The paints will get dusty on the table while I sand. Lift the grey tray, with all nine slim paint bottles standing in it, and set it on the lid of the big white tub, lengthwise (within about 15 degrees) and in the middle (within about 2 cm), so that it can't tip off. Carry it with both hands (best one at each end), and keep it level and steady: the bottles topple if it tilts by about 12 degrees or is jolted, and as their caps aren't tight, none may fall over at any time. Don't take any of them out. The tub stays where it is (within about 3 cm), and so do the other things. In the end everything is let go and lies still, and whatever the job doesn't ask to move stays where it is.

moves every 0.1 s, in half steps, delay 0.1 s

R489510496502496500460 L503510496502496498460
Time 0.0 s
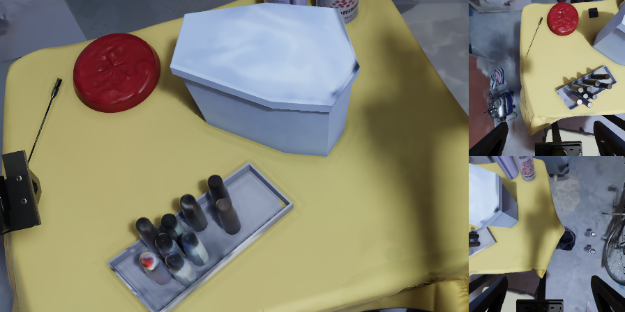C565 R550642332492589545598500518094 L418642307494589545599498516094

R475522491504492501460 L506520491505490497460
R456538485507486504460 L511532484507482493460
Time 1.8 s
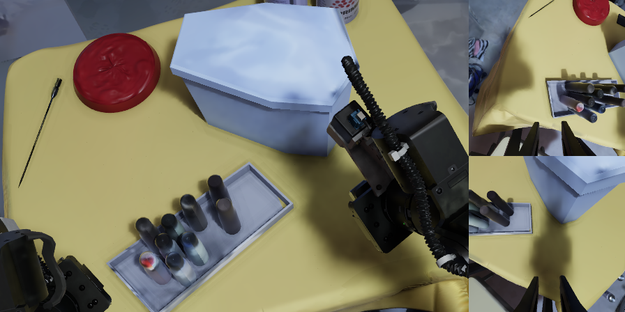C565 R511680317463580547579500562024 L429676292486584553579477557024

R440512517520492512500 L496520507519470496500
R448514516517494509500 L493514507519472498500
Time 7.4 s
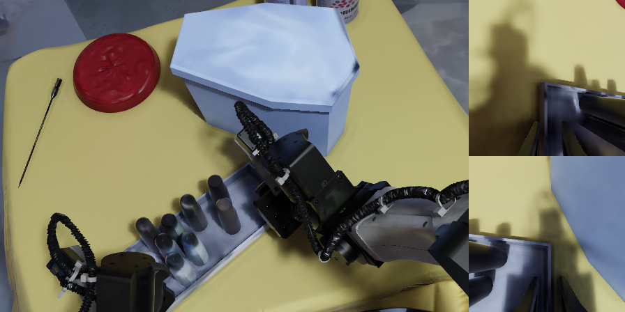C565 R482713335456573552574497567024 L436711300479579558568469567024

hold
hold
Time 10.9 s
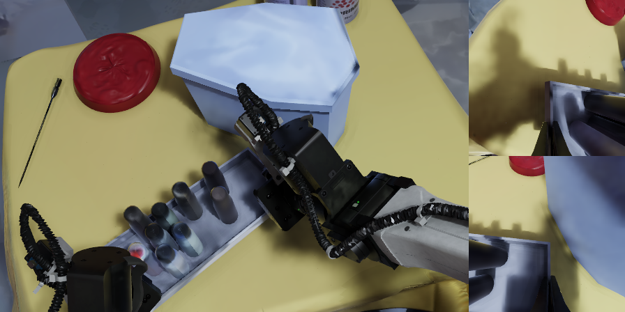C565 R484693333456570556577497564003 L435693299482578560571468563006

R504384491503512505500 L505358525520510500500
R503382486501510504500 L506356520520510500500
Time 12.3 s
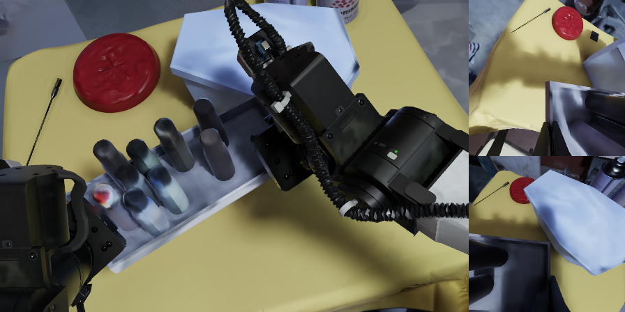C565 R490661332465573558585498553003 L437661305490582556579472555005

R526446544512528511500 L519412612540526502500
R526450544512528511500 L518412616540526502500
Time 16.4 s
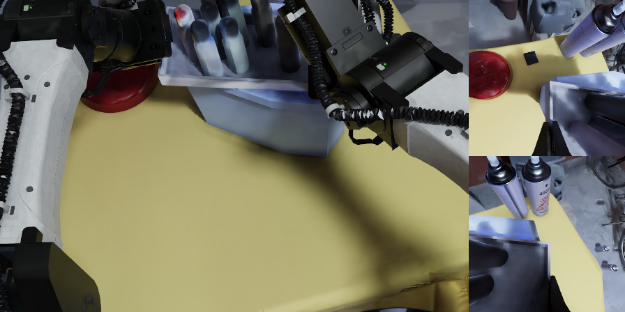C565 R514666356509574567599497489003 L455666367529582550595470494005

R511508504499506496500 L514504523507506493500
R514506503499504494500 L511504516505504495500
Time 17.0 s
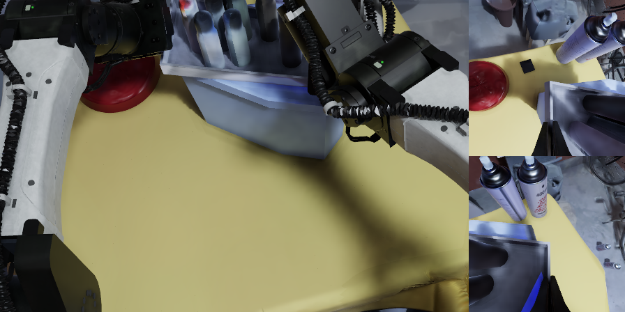C565 R514667357511573567599499485003 L456666371532578554594468490006

R507502495497498493500 L503504494
R507502495497498493500 L503504494
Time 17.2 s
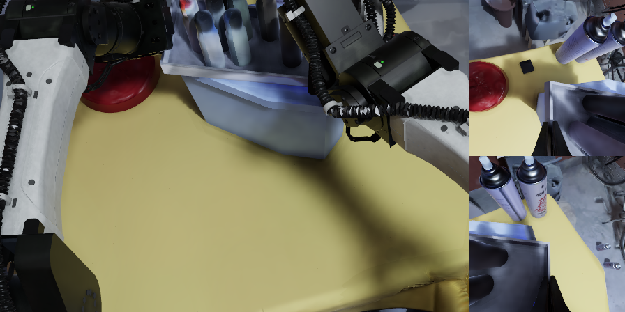C565 R514667357511573567599499485003 L456666371533578554594468490006

R507502495497498493500 L503504494
R507502495497498493500 L503504494
R507500495497498493500 L503504494
R507502495497498493500 L503504494
R505500495499498494500 L503504494
R505500497 L503504494
R505500497 L503504494
R505500497 L501504494
R505500497 L501504494
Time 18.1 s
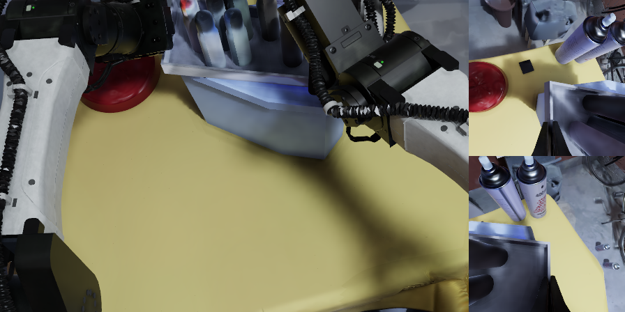C565 R515667357511573567599498485003 L456666371533578554594467490006

R503500496 L501504494
R503500496 L501504496
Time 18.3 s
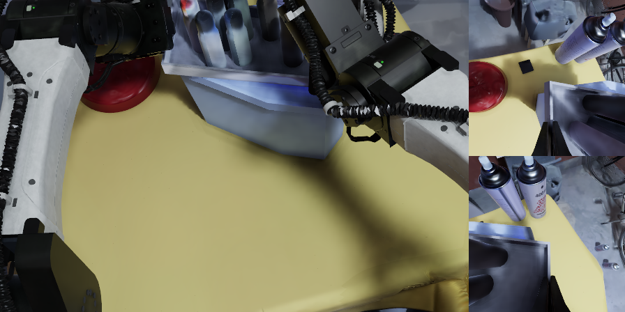C565 R515667357512573567599498486003 L456666371533578554594467490006

R503500496498500498521 L501504496498498502518
R503500496498500498521 L501504496498498502518
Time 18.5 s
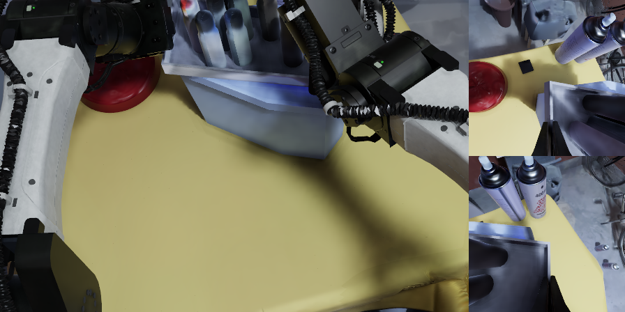C565 R516667357513573567599494487010 L457666372534577554594467489011

R496500497499502504514 L496504491495498503513
R485500501501502515500 L489496486495496505500
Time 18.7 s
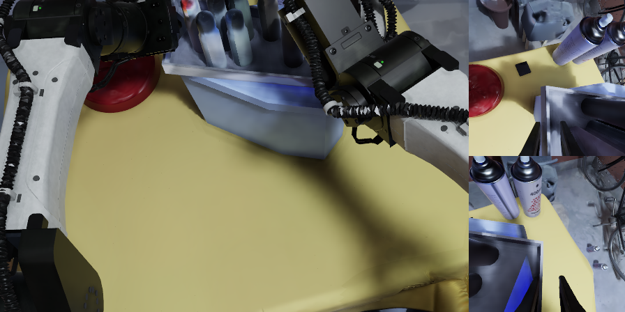C565 R517667357516573567599489487023 L458667372535577554593466488022

R485500501501502515500 L484494487495494505500
R485500501501502515500 L484492487495494505500
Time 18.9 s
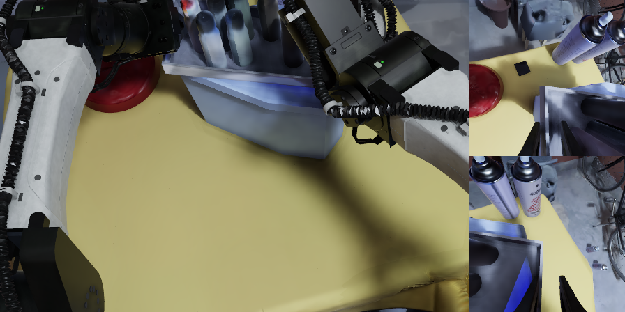C565 R517667357517573567599489487024 L458668372535577553593466488023

R483484484499502514500 L478476475495494505500
R481468470500502512500 L472456468497494504500
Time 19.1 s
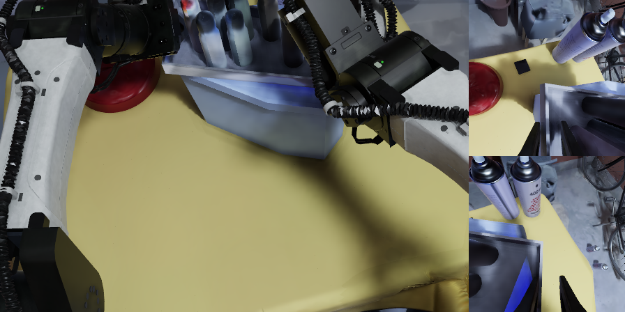C565 R517667357517573567599490486024 L458668371535578552593466488023

R491452453500500510500 L457434461
R503434442500498508500 L439410459507496504500
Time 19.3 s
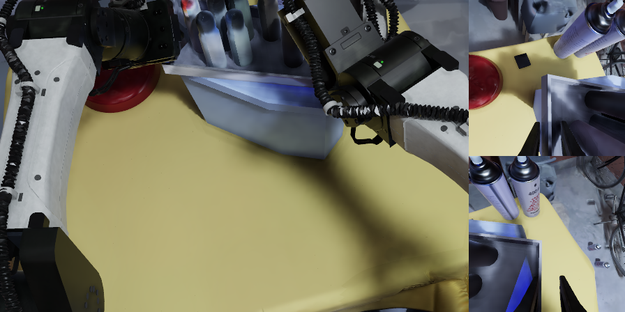C565 R517667356517573566598491485024 L458669369535580549593466490023

R521428443504498509536 L423402465511498504536
R534432452505498507536 L429408470512500502536
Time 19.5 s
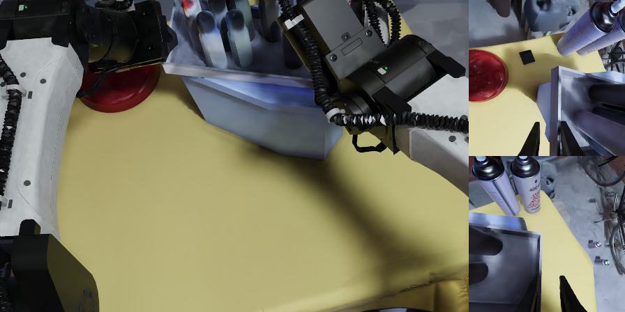C565 R517665351516574565599492485032 L454666367533581549594466492031

R534444464505498507519 L440426476510502502519
R525464478503498505500 L460446476506506499500
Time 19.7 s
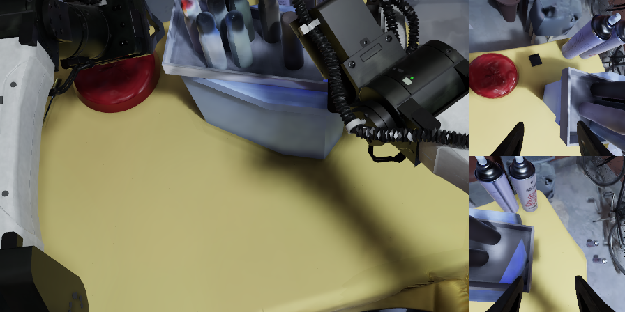C565 R521659347515574566599493485059 L447661366531580551594467494058

R516478483501496504534 L474454477506508499535
R507484485501494504534 L480458480506508499535
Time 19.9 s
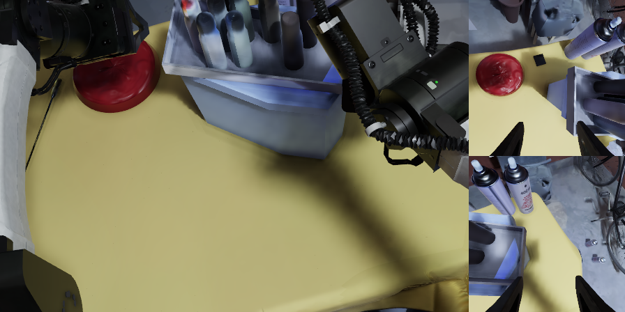C565 R524657346516573566598493483067 L444659365531580551594468494066

R505482487501494504518 L481458484506506499519
R504484489501494504500 L480458486506506499500
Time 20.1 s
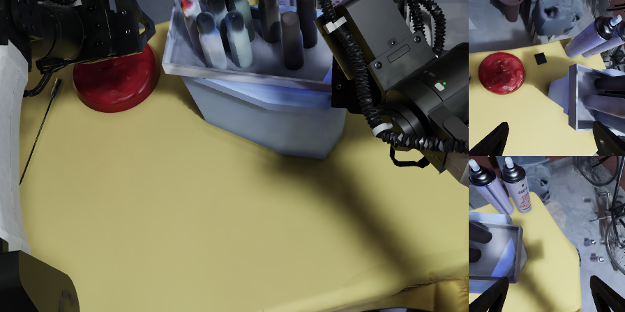C565 R525656345517573566598493483092 L442658364531580551594468493093

R502486490501492504500 L482460488506504499500
R502484490503492507500 L480468488506504499500
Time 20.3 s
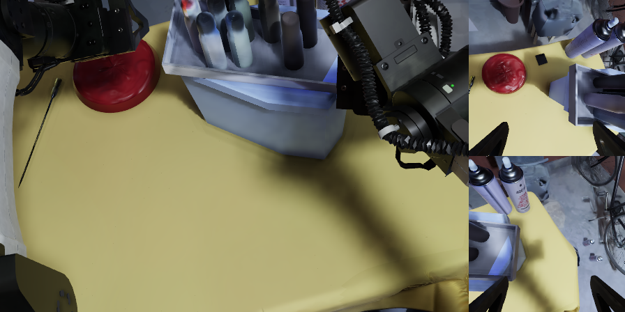C565 R527656344518574565598492482093 L440655364531580552594468492093

R500484488503492507500 L482474488504504499500
R496486491503492507500 L485476491505504497500
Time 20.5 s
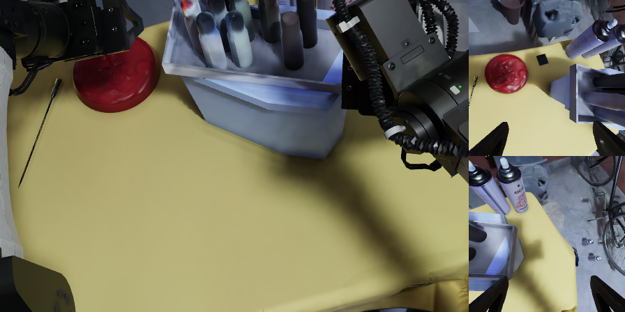C565 R528655343518573566598492482093 L440655363531580551594468492093

R489490494500492508500 L491476494505504497500
R486494497500492508500 L497478495505504497500
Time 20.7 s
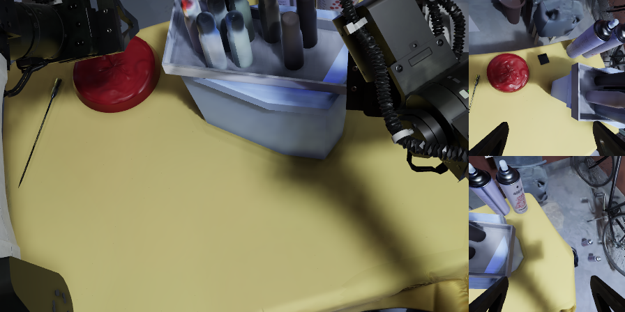C565 R529654343518573566598492482093 L438655363531580551594468493093

R484496497500492508500 L499480496504504499500
R484494499500490508500 L496482497504504499500
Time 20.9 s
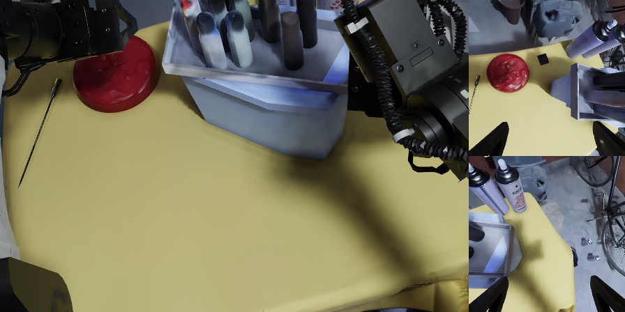C565 R529654343518573566598492482093 L438654363531580551594468492093

R482494498500490508500 L496482497504504499500
R484494499503492507500 L496486499
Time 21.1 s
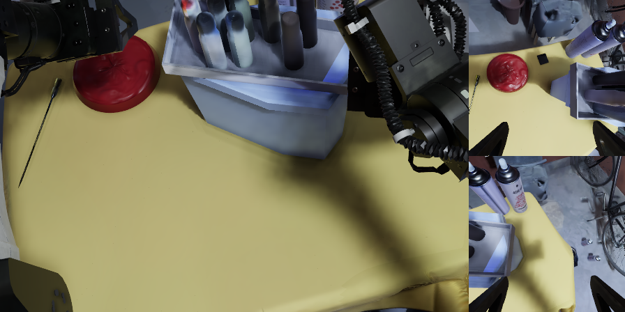C565 R529654342517574566598492483093 L438653363532579552594468492093

R487494502503494507500 L498494498
R489494502503496505500
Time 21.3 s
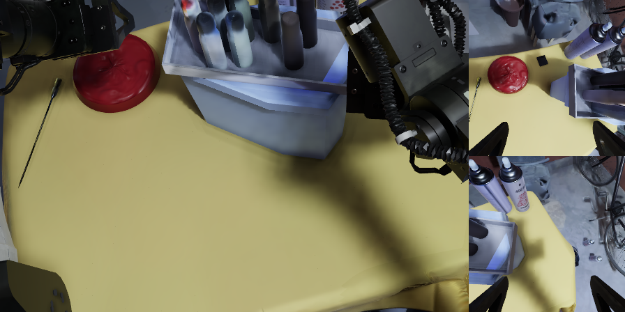C565 R528654342515574566599493485093 L438652363532579552594468491093

R491496504
R493496505
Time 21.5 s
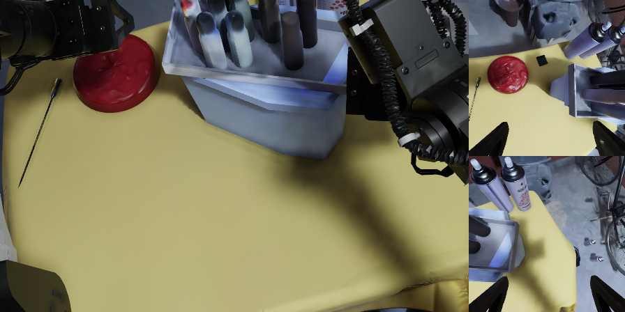C565 R528654342514574566599494486093 L438652362533579552594467490093

R495496505
R497498504
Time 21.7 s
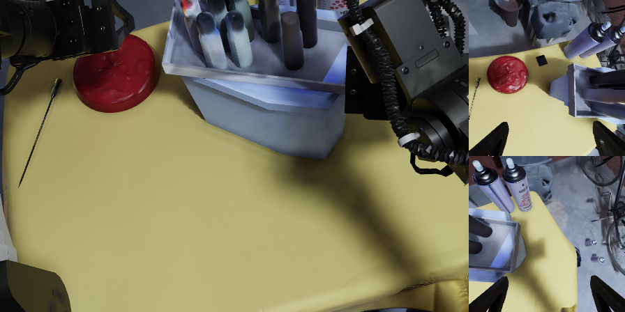C565 R527654342513574566599495486093 L438652362533579552594467490093

hold
hold
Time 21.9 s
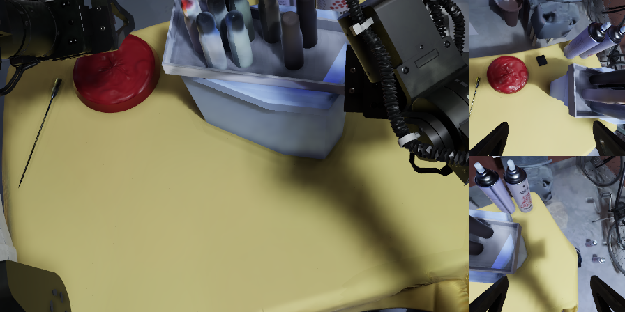C565 R527654342513573567599496486093 L438652362533579552594467490093

hold
hold
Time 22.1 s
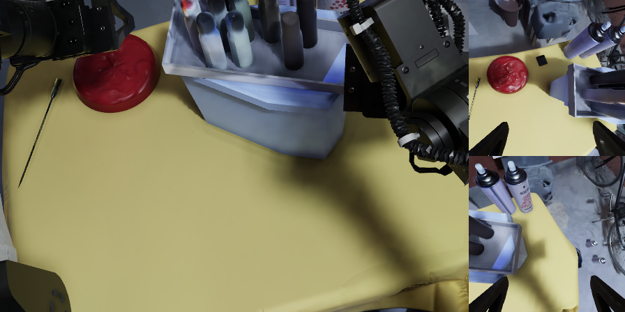C565 R527654343513573567599496486093 L438652362533579552594467490093

hold
hold
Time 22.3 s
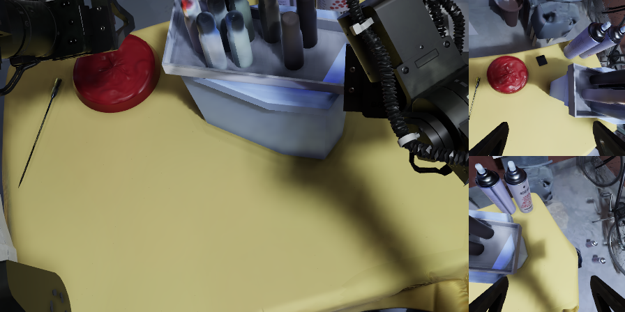C565 R527654343513573567599496486093 L438652362533579552594467490093

hold
hold
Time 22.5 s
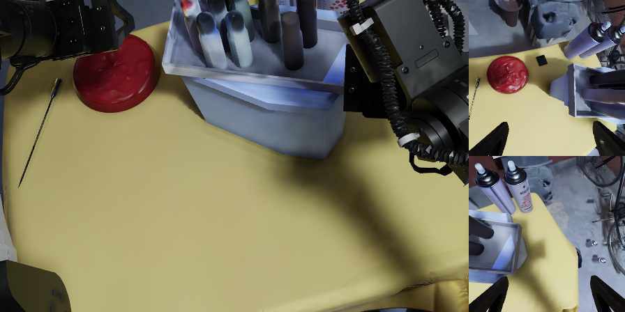C565 R527654343513573567599496486093 L438652362533579552594467490093

hold
hold
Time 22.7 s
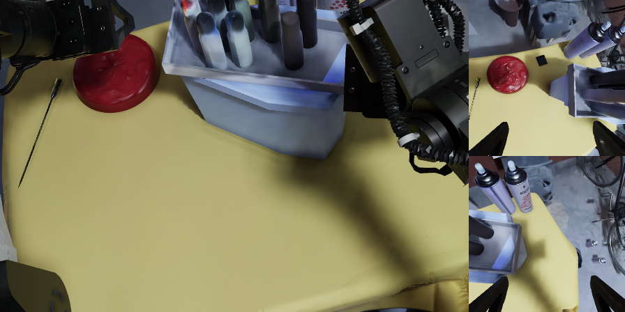C565 R527654343513573567599496486093 L438652362533579552594467490093

hold
hold
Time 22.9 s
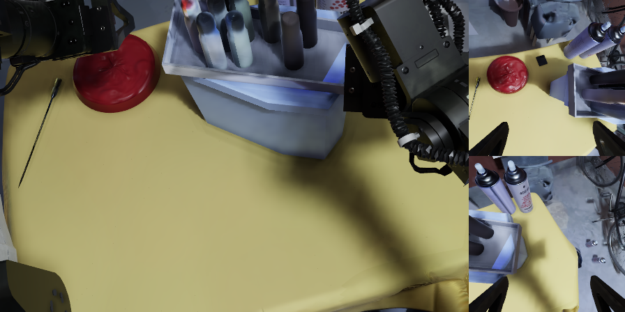C565 R527654343513573567599496486093 L438652362533579552594467490093

hold
hold
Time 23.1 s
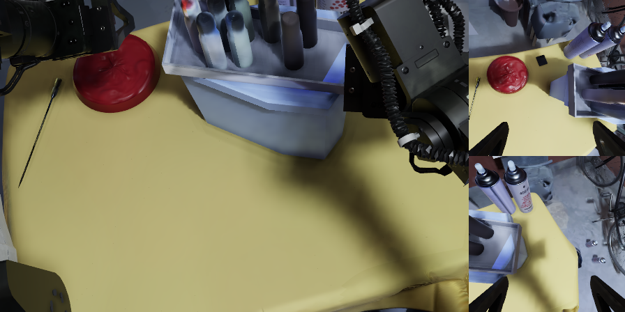C565 R527654343513573567599496486093 L438652362533579552594467490093

done
